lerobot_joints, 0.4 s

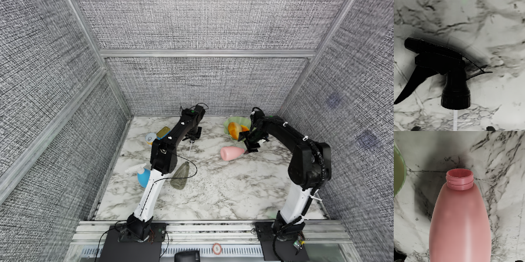R joints 7 113 92 -62 -18 82, 398 -204 103, 9 31 -95, -95 -25 -17, 81. L joints -26 147 143 -75 -7 -16, 493 91 76, 23 5 -97, -16 -98 -9, 47. Camera -55 65 796, 64 0 -77, -1 -100 0
{"right_j1.pos": 6.7, "right_j2.pos": 113.5, "right_j3.pos": 92.5, "right_j4.pos": -62.0, "right_j5.pos": -17.8, "right_j6.pos": 81.7, "right_grip.pos": 86, "left_j1.pos": -25.9, "left_j2.pos": 147.2, "left_j3.pos": 143.4, "left_j4.pos": -75.2, "left_j5.pos": -7.3, "left_j6.pos": -15.8, "left_grip.pos": 50}

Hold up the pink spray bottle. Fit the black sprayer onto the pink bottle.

{"right_j1.pos": 8.3, "right_j2.pos": 115.5, "right_j3.pos": 88.2, "right_j4.pos": -53.8, "right_j5.pos": -17.2, "right_j6.pos": 83.4, "right_grip.pos": 85, "left_j1.pos": -25.5, "left_j2.pos": 150.2, "left_j3.pos": 143.6, "left_j4.pos": -72.3, "left_j5.pos": -7.1, "left_j6.pos": -15.4, "left_grip.pos": 50}
